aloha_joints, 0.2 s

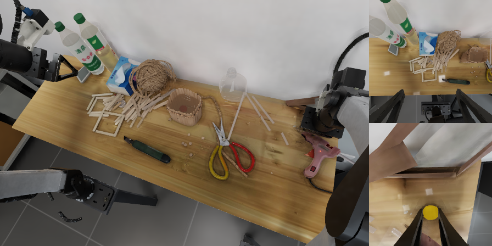R joints -2 117 81 -42 0 1, 421 -329 14, 20 -1 -98, -6 -100 0, 29. L joints 13 78 97 -84 6 11, 276 352 292, 44 -2 -90, 0 -100 1, 93. Camera 91 -140 651, 33 29 -90, 35 -92 -17
[0.222, 1.357, 1.698, -1.466, 0.111, 0.196, 1.00, -0.043, 2.048, 1.412, -0.739, -0.001, 0.014, 0.31]

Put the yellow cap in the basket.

[0.222, 1.357, 1.698, -1.466, 0.111, 0.196, 1.00, -0.042, 1.867, 1.346, -0.740, 0.001, 0.015, 0.25]
